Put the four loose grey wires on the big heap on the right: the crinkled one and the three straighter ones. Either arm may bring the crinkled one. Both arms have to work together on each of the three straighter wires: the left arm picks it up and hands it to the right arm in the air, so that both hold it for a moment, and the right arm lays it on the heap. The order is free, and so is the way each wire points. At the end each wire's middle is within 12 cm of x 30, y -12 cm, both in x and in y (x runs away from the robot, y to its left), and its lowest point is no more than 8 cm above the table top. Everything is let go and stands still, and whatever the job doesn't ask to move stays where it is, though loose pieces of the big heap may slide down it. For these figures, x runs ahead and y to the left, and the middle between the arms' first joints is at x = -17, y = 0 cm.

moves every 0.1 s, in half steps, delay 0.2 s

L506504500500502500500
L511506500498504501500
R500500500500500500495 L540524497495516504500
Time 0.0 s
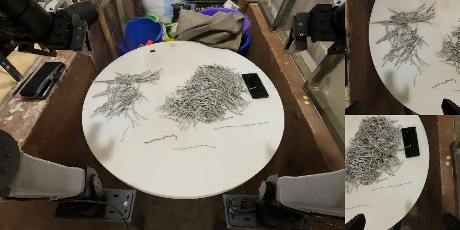C553 R574556338503588548600500495092 L438561345504590543600498495092

R500500500500500500495 L567538495494526507500
R500500500500500500492 L604562491490540513500
R500500500500500500492 L623568490493548516500
R500500500500500500492 L636572491494552517495
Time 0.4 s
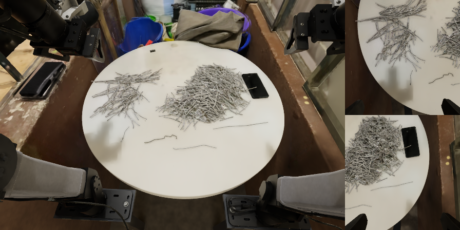C553 R574556338503588548600500495086 L448568344508593535598499480092

R500500500500500500492 L638574495497552519495
R500500500500500500492 L639578503495552519492
R500500500500500500492 L640588507490552519492
R500500500500500500492 L643594508490552519492
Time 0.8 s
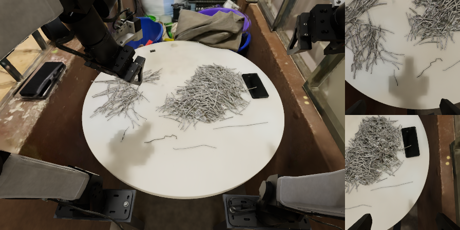C553 R574556338503588548600500495074 L473580340511596526584504447085

R500500500500500500492 L643594504490554519492
R500500500500500500492 L647592502490558519492
R500500500500500500492 L652586502491560516492
R500500500500500500492 L658582508494564513492
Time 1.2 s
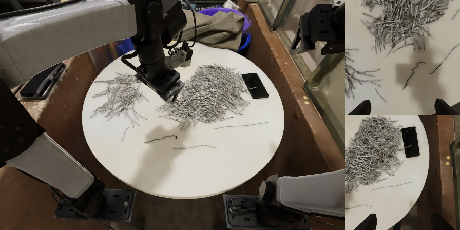C553 R574556338503588548600500495062 L496597337506599511564505423073

R500500500500500500492 L659586504493566514492
R500500500500500500492 L647596502490562513492
R500500500500500500492 L632604497488558513492
R500500500500500500492 L593586496490544513492
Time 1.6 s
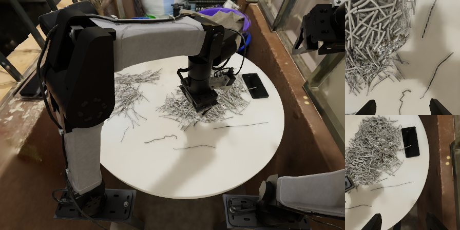C553 R574556338503588548600500495051 L523613339502600505535504407061

R500500500500500500492 L560566494491534510492
R500500500500500500492 L522534489493522509492
R500500500500500500492 L502512488494512507492
R500500500500500500492 L493504488494508507492
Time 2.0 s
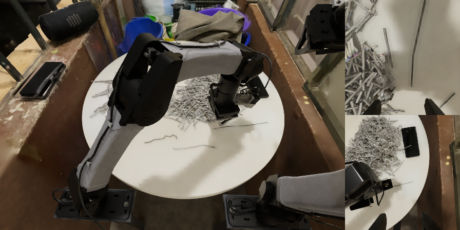C553 R574556338503588548600500495041 L536625340500600504519504402051

R500500500500500500492 L493504488494506507492
R500500500500500500492 L492504486494506507492
R500500500500500500493 L492504486494504507492
L493506488494504507495
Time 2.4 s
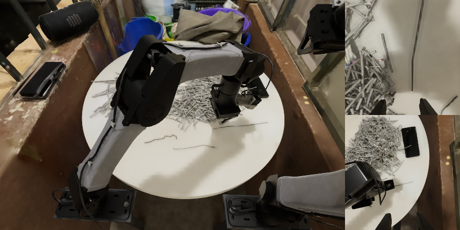C553 R574556338503588548600500495028 L537626340500600504516504401037

L493506488494502507500
L494506491495502504500
L495504493
hold
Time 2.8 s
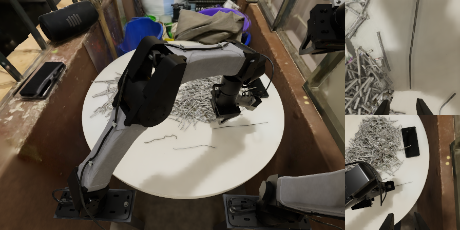C553 R574556338503588548600500495024 L536626339497600502514502401033

hold
hold
L503502497
L504504494
L509512490
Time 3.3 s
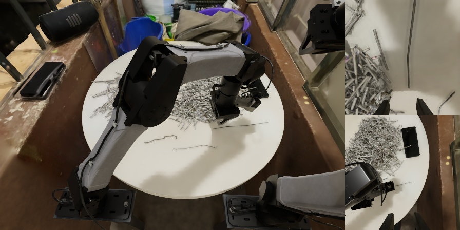C553 R574556338503588548600500495024 L536626338497600501514502401033

L516520485
L514532486501500497500
L513544490
L510552498
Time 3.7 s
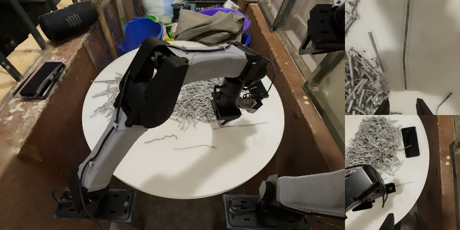C553 R574556338503588548600500495024 L537627336496600501512501401033

L511552506502496495500
L512548508502496495500
L511544506502496495500
L511532506504494494500
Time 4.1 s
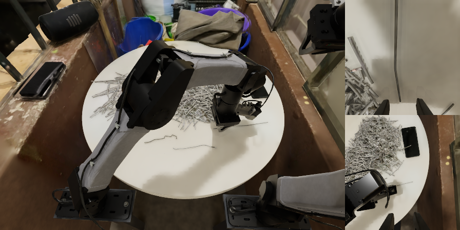C553 R574556338503588548600500495024 L537633335495600500511501401033

L509524507504496494500
L509516507502496495500
L509514505503494497500
L507514506503496497500
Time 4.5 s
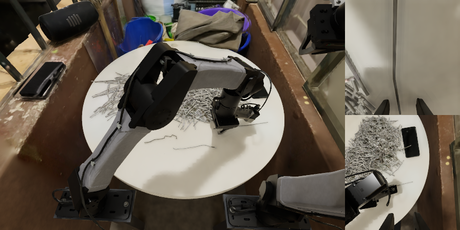C553 R574556338503588548600500495024 L537636335495600500511501401033

L509516505503496497500
L509514507503496497500
L509514507502496495500
L509514507502496495500
L509514507502496495500
L509514507503496497495
L509514507503496497495
L509514507503496497492
L507514506503496497492
L504514505503496497492
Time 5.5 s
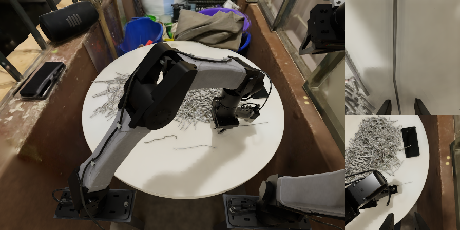C553 R574556338503588548600500495024 L537636335496600500511501401026

L504514505502496499492
L502514506502496499492
L502514506504496499492
L500514506504496500494
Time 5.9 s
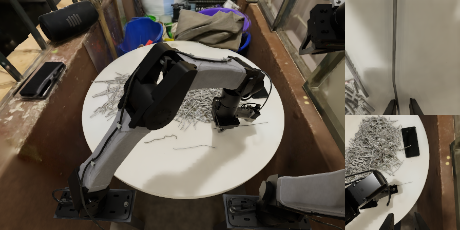C553 R574556338503588548600500495024 L538636335497600499511500401014

L501514508504498500495
L500514511504498500495
L501514513504498500495
L501514513506498500500
